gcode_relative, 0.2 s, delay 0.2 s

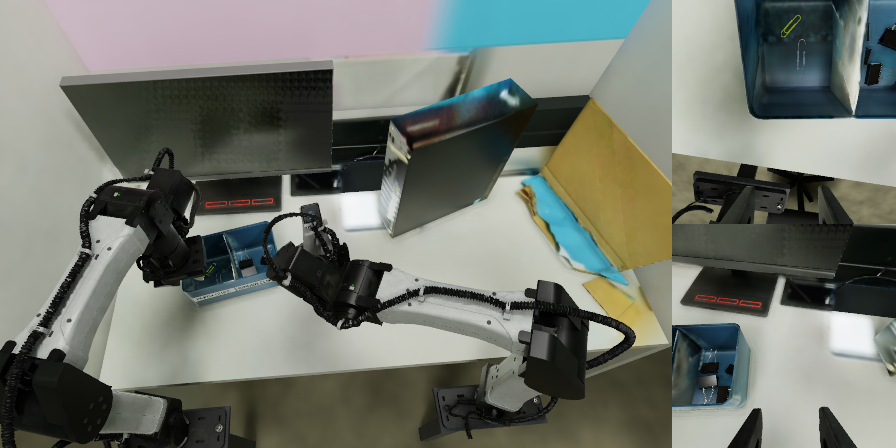R 278 12 208, 81 13 -57, 16 -99 0, 36. L 246 252 179, 1 1 -100, 18 -98 -1, 40. Camera -86 -10 889, 51 -3 -86, -8 -100 -1

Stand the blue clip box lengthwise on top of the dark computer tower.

T1 G91 G1 X6.3 Y21.2 Z-12.2 A0.2 B-1.0 C0.8 S35.2
T2 G91 G1 X-16.2 Y16.6 Z-0.3 A-1.4 B-1.1 C-1.2 S40.5
